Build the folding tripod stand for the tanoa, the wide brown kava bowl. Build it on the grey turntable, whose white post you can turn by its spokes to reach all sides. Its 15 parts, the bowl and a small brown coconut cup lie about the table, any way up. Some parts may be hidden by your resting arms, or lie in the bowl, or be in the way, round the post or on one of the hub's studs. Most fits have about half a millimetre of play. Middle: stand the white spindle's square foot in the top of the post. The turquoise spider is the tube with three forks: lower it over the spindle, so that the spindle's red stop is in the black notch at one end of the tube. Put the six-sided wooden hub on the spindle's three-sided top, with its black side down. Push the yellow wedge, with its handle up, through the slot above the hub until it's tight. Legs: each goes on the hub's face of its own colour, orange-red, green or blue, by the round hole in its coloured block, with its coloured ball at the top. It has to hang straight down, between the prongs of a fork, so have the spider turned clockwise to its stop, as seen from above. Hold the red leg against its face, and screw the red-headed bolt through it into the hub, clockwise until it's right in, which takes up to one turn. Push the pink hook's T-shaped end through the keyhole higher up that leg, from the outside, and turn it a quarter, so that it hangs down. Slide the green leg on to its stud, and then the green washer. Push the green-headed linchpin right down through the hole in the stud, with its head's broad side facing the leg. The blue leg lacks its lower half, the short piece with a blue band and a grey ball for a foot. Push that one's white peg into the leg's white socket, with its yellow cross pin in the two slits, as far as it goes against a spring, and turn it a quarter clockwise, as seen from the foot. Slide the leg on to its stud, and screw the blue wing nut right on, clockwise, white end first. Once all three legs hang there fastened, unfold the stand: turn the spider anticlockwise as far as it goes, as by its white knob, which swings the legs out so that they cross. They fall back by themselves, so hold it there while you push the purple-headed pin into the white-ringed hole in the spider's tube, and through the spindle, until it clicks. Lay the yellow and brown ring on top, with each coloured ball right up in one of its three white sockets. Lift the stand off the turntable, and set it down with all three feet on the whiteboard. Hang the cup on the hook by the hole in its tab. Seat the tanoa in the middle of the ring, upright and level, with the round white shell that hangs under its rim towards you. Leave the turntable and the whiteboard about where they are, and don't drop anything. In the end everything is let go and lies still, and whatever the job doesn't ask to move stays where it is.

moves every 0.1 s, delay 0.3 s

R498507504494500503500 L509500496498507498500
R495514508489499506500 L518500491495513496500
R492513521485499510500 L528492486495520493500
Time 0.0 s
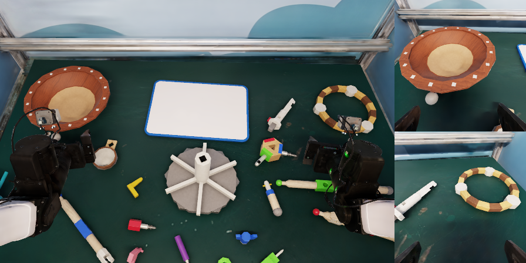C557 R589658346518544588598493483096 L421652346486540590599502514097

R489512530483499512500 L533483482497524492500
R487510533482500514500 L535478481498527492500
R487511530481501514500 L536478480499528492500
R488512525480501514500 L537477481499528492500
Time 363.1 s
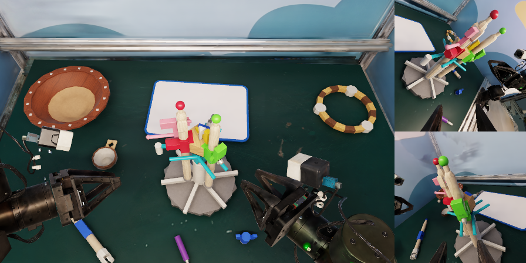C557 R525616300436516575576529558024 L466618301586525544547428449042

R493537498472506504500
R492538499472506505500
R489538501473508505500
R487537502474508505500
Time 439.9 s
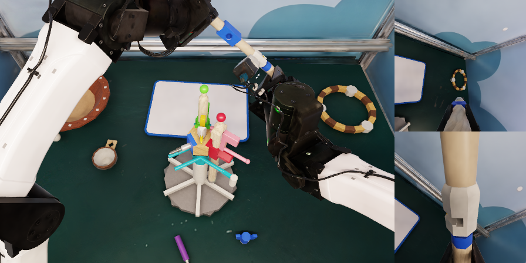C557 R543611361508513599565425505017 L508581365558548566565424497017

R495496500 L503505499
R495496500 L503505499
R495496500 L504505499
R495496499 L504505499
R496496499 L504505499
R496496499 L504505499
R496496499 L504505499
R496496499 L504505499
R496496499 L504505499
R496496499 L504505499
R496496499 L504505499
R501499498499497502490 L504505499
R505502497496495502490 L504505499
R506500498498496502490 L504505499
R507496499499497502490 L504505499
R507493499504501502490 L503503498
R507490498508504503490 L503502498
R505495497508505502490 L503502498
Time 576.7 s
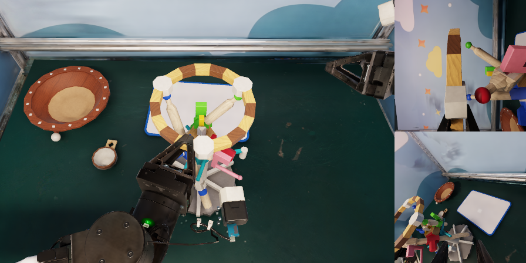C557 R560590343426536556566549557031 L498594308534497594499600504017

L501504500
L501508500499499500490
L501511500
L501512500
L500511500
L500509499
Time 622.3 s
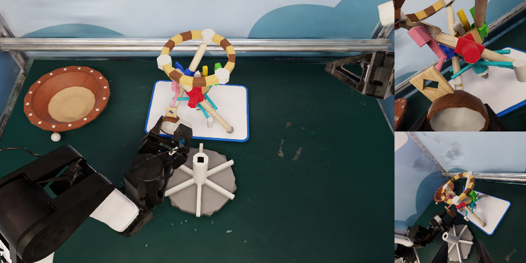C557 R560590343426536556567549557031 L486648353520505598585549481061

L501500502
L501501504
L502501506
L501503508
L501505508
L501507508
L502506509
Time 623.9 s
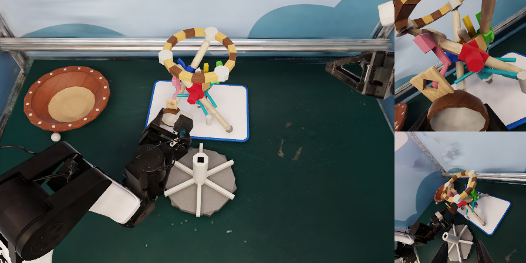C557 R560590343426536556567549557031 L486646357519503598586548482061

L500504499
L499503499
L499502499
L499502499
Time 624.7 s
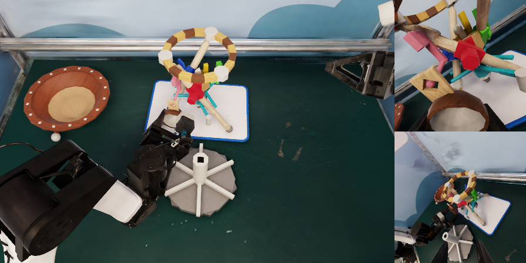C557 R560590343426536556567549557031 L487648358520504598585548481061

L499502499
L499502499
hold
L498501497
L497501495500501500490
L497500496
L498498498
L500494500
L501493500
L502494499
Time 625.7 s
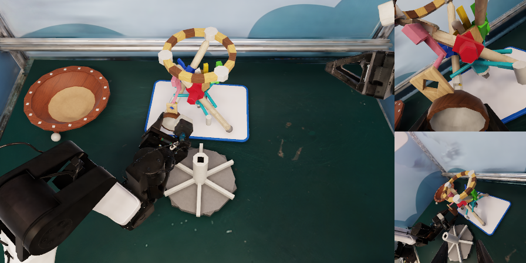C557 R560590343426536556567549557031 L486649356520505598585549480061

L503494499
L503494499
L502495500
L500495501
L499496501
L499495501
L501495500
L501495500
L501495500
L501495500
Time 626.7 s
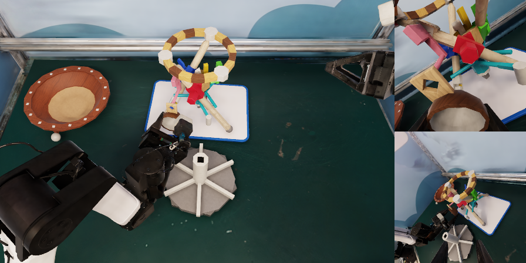C557 R560590343426536556567549557031 L486649356520505598585549480061

L501495500
L501495500
L501495500
L501496500
L500496500
L500496500
L500496500
L500496500
L500496500
L500496500
L500497500
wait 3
L499500497
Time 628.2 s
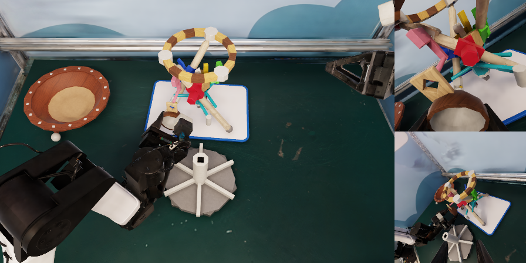C557 R560590343426536556567549557031 L486648356521504598585548480061

L499499493
L499499494
L499499493
L500500492
L500501492
L500501492
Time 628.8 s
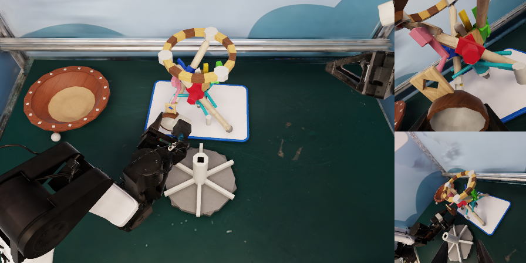C557 R560590343426536556567549557031 L485648356521504598585549480061

L499500492
L499500492
L499500495
L499499497
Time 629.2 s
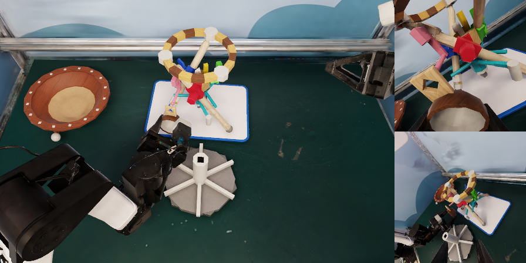C557 R560590343426536556567549557031 L486648353522505598585549479061

L499499498
hold
hold
hold
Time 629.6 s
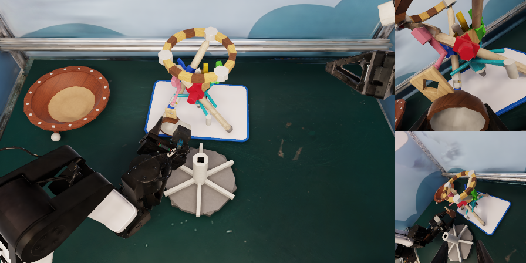C557 R560590343426536556567549557031 L486648352522504598585549479061

hold
hold
hold
hold
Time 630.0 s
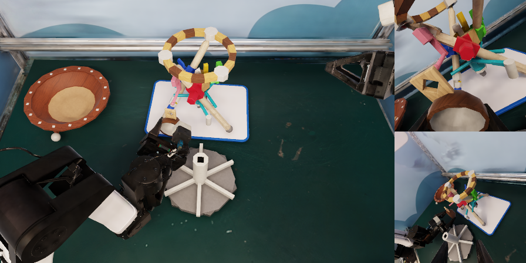C557 R560590343426536556567549557031 L486648352521504598585549480061

hold
L502501503498501498490
L503501506497502496490
L504501508496503495490
L505501510496503495490
L505499512497504494490
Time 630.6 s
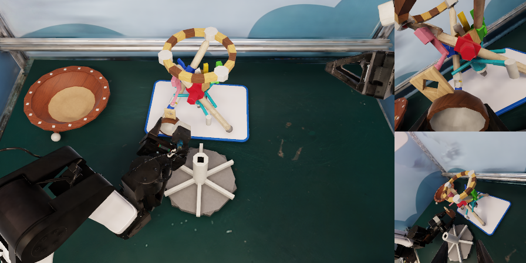C557 R560590343426536556567549557031 L485648352520504598585548480061

L504498513497503494490
L503499511497503495490
L504500508498502497490
L504500506498502498490
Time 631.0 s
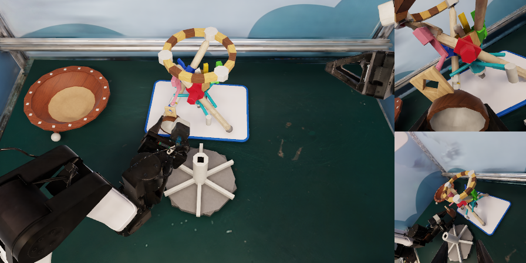C557 R560590343426536556567549557031 L486648353522505597587544478061

L503500505
L503500505
L502500505
L502500504
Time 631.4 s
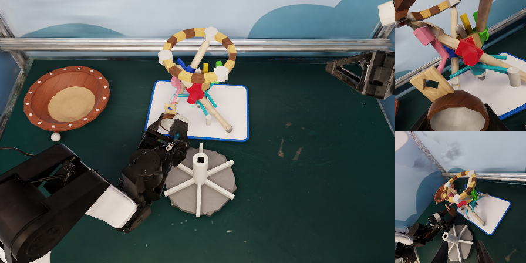C557 R560590343426536556567549557031 L486648354523506597588541477061

L501500503
hold
hold
hold
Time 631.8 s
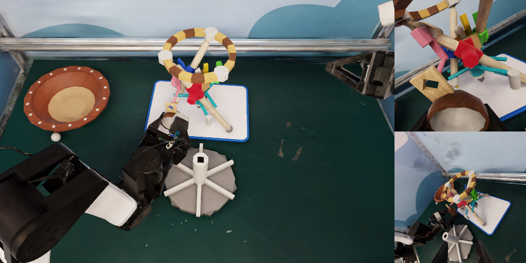C557 R560590343426536556567549557031 L487647355524506597588540475061

hold
hold
L500500502
L501500504
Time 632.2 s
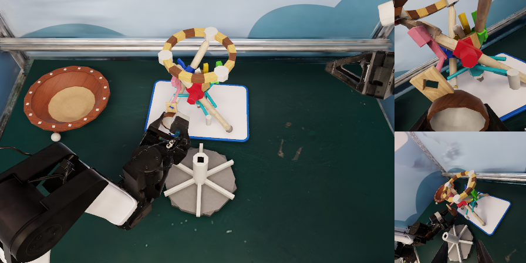C557 R560590343426536556567549557031 L487648356525507597588540475061

L501500506
L502503507
L502505507
L502505508
L503506508
L503507508
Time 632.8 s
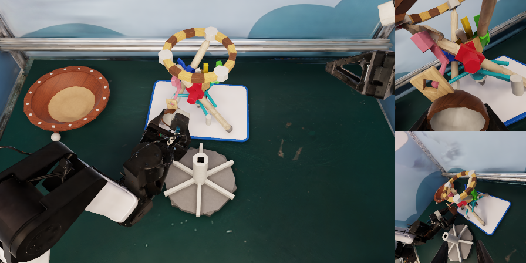C557 R560590343426536556567549557031 L487646357524506597589539476061

L503508506
L503509504
L502509502
L502509502
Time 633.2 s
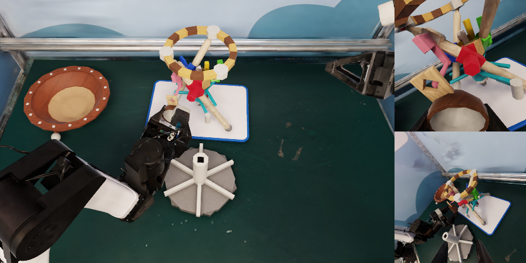C557 R560590343426536556567549557031 L488645359524505597589539476061

L503509502
L502509502
L502508501
L501505500
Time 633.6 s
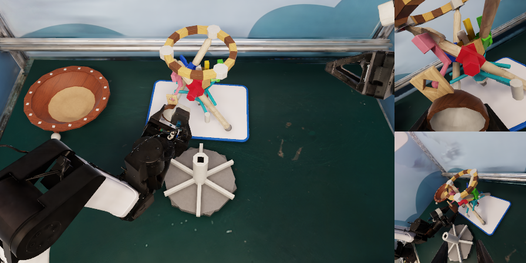C557 R560590343426536556567549557031 L488646360524506597589539476061

L500503499
L499502499
hold
L499502499
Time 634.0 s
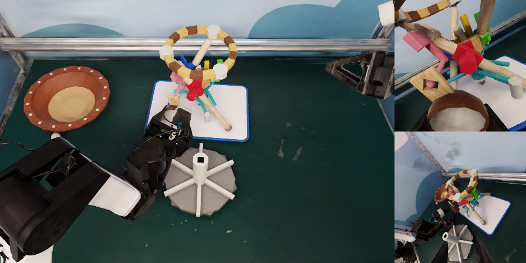C557 R560590343426536556567549557031 L488647360525506597588539475061

L499502499
L499502499
L499502499
L499502499
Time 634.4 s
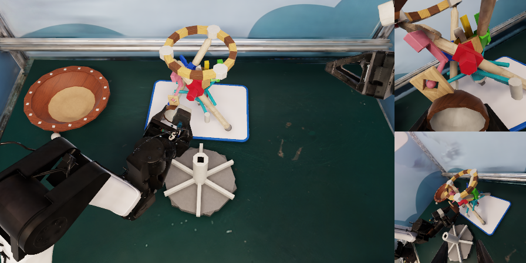C557 R560590343426536556567549557031 L488647360525506597589539475061

L499502499
L500502499
L498502497
L497503495
L497502495
L497500497
L499496499
L501494499
L502494499
L502494499
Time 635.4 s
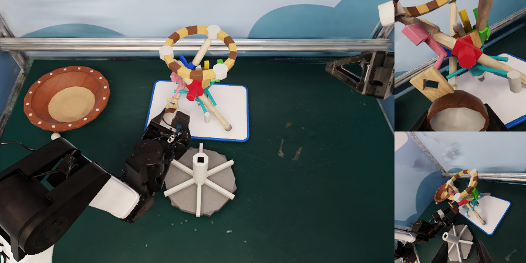C557 R560590343426536556567549557031 L487649359525507597588540475061

L502495499
L502496499
L501496500
L499497500
L499496500
L500495500
L501496499
L501496499
L501496499
L500496500
L500496500
L500496500
L500496499
L500496500
L500496500
L500496500
L500496500
L500497500
L500497500
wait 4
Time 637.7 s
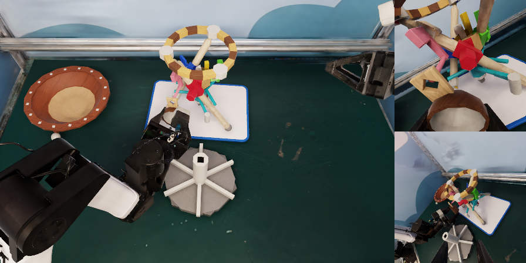C557 R560590343426536556567549557031 L487648359525506597588539475061

hold
L500500496
L499500493
L499500494
L500499493
L501499492
L500499493
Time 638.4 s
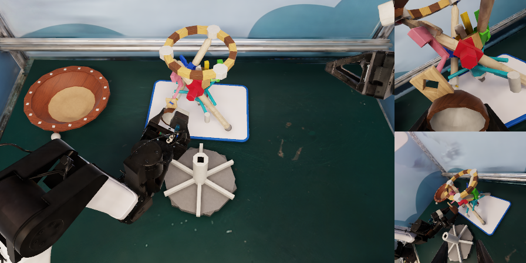C557 R560590343426536556567549557031 L487648358525507597588540475061

L500498493
L499497493
L499496493
L499495496
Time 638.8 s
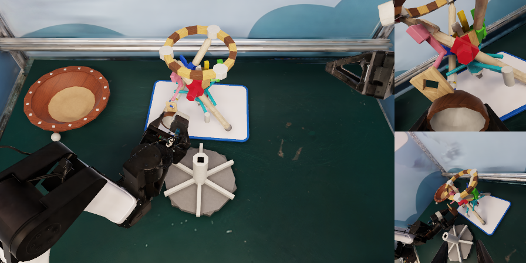C557 R560590343426536556567549557031 L487649356525508596588540474061

L500495498
L500495499
L500497499
L500497499
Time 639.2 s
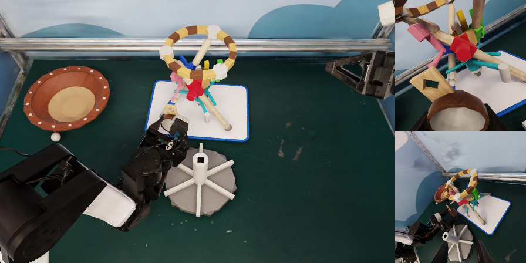C557 R560590343426536556567549557031 L487649355525508596588540473061

L500497499
L499499500
hold
hold
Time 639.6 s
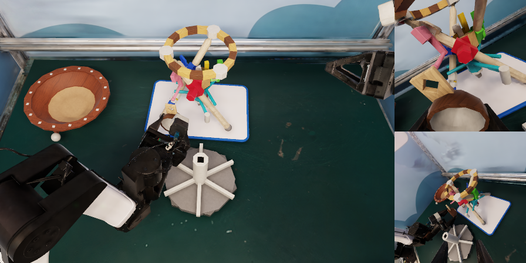C557 R560590343426536556567549557031 L487648354525507597588540474061

hold
hold
hold
L502501503499502498490
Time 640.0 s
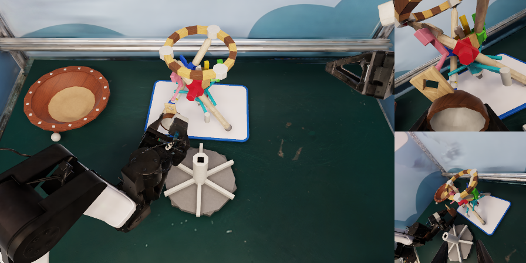C557 R560590343426536556567549557031 L487647354525506597588540475061

L503501506498504495490
L505501507497505494490
L505500509497505493490
L505500511497505493490
L506499512498505493490
L505500510498504494490
L505503507497503496490
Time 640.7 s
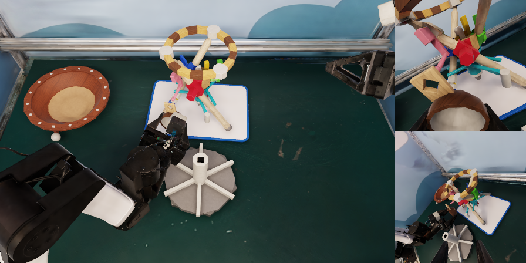C557 R560590343426536556567549557031 L487647355527506596589535473061

L505506505497503498490
L504506504497502499490
L504505505
L503505505
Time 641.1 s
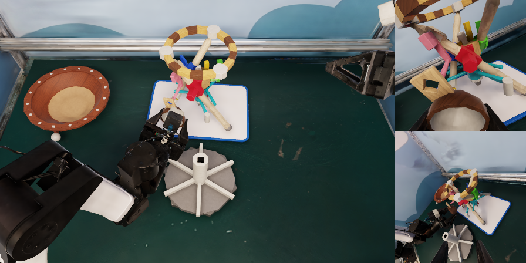C557 R560590343426536556567549557031 L487646357529505596591531471061

L503505504
L501506502
L501507501
L500506500
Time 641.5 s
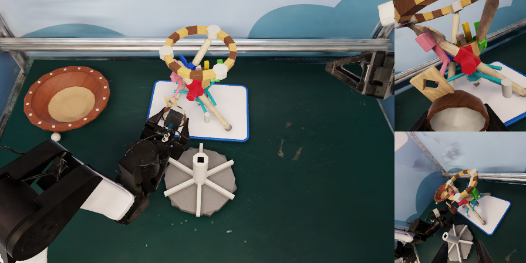C557 R560590343426536556567549557031 L488645358530505595591530470061

L500504500
hold
hold
hold
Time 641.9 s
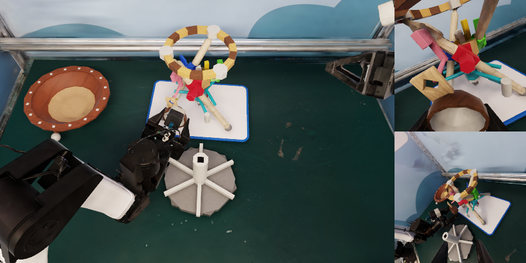C557 R560590343426536556567549557031 L488647358531507595590529468061

L501501502
L501502504
L502501506
L502500507
L502498508
L502498508
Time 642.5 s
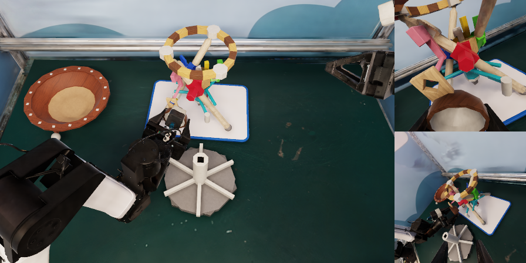C557 R560590343426536556567549557031 L489648359531507595590529468061

L502500507
L503501507
L502502504
L501501502
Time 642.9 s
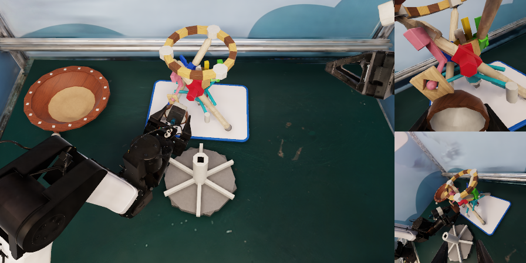C557 R560590343426536556567549557031 L489647361530506595591529469061

hold
hold
hold
hold
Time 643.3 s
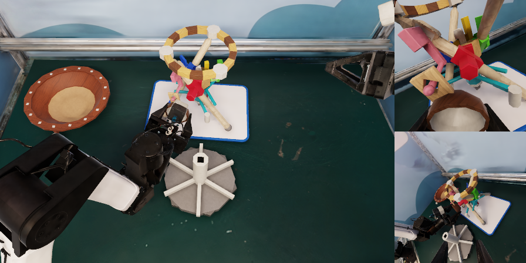C557 R560590343426536556567549557031 L490648363531507595590529469061

L501499503
L502499506
L502499506
L502501506
L503503506
L503503505
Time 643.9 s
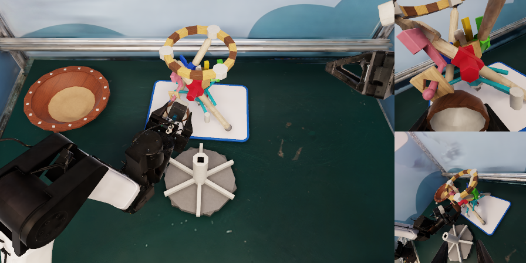C557 R560590343426536556567549557031 L490647364531506595591529469061

L502502503
L500502500
hold
hold
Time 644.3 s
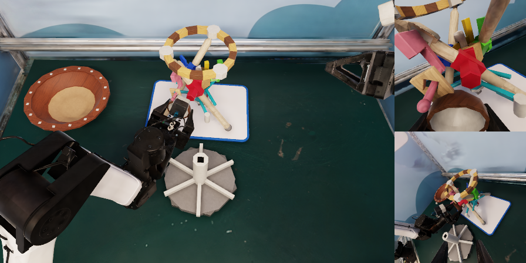C557 R560590343426536556567549557031 L491647366531506595591529469061

hold
L500503500
L500504500
L500504500
L500503500
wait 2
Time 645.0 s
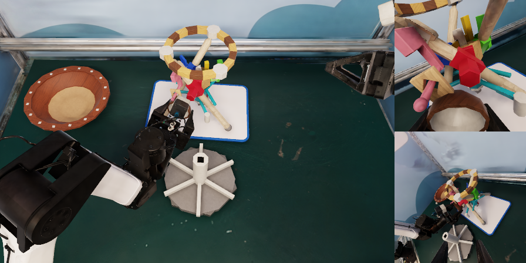C557 R560590343426536556567549557031 L491648366531507595590529469061

hold
L500498500502500500515
L500498500502500500515
L498497495502500500514
L497495489
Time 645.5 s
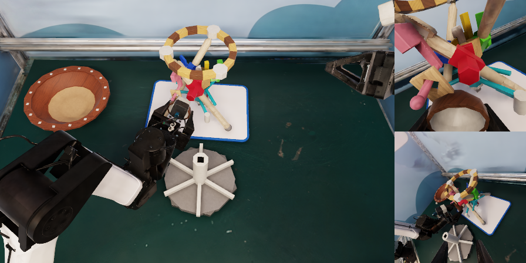C557 R560590343426536556567549557031 L491649366531507595590529468061

L494496482
L493497478
L493490478
L498482485504500497500
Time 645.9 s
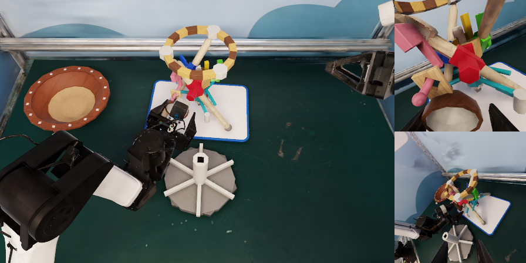C557 R560590343426536556567549557031 L490649365531507595590529469075

L498478487504500497500
L497480488504500497500
L496484486503499498500
L497485487503499498500
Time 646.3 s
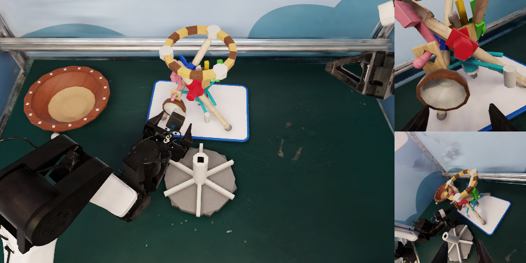C557 R560590343426536556567549557031 L488652360532510594589530467075

L498486487503499498500
L497485487503499498500
L497485489503499498500
L497484492503499498500
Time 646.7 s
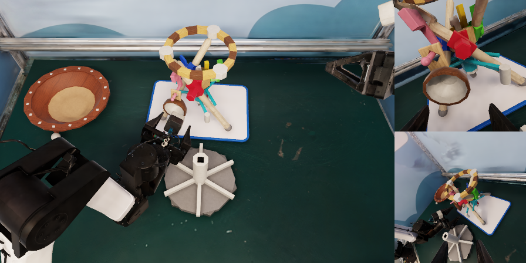C557 R560590343426536556567549557031 L487652357532509594589530467075

L498484495503499498500
L498485495
L498486495
L498486495
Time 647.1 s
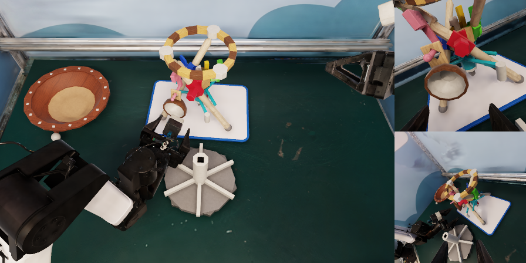C557 R560590343426536556567549557031 L487652355532509594589530467075

L499488497
L500493498
hold
L500502499
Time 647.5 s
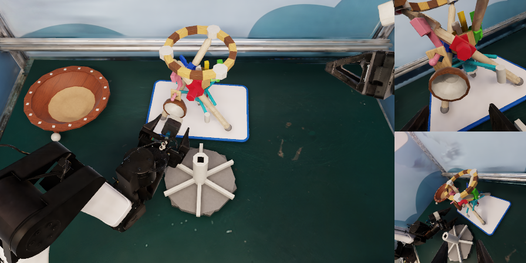C557 R560590343426536556567549557031 L487649354532507595590530468075

hold
hold
hold
R497506505504502496500 L496499494497502501500
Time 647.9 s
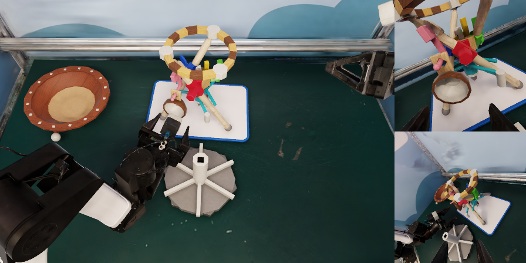C557 R560590343426536556567549557031 L487648354531506595590529468075

R492512511508504492500 L491497489494504502500
R484522513511505489500 L483488487492506502500
R478525514513505488500 L479482489491508501500
R484517513513505490500 L482489493492507500500
R485515514513505490500 L484495499491508500500
R484516515514506491500 L487501504489509500500
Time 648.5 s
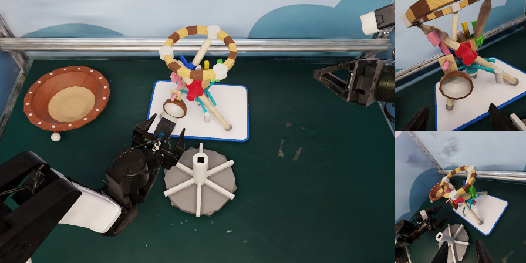C557 R556597344428539558570543558031 L483643350533508594589530466075

R483515511512505492500 L488503505489508500500
R484514510512505494500 L487494514492507498500
R486510512513505495500 L490488523494507497500
R484512511513505495500 L489483532496506496500
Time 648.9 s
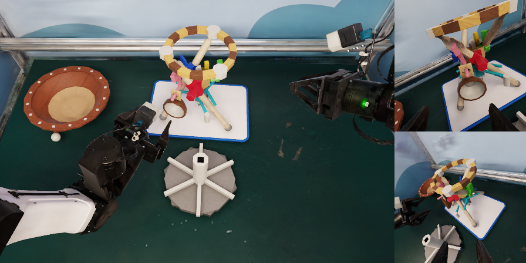C557 R549607346432541561573532560031 L475636351537511592588527462075

R481513510513504495500 L489485537497504495500
R481513511513505496500 L494492539496504496500
R483512512512505497500 L497502539495504497500
R481517514512505497500 L498511537494504498500
